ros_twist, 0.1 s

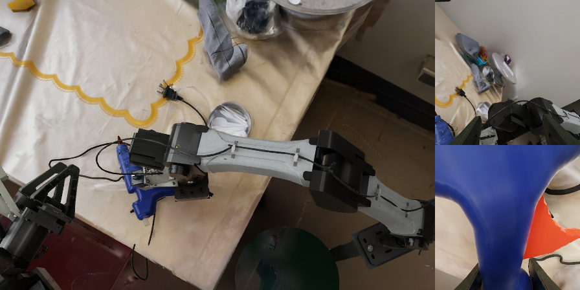R 264 67 52, -3 2 -100, 95 -30 -3, 50. L 307 253 301, 64 -77 0, -46 -37 81, 70. Camera 42 103 1055, 27 -11 -96, -39 -92 0

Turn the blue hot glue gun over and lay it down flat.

right_twist: {linear: {x: -0.006, y: -0.004, z: -0.050}, angular: {x: -0.05, y: 0.05, z: 0.01}}
right_gripper: {position: 0.006}
left_twist: {linear: {x: 0.000, y: 0.000, z: 0.000}, angular: {x: 0.00, y: 0.00, z: 0.00}}
left_gripper: {position: 0.070}
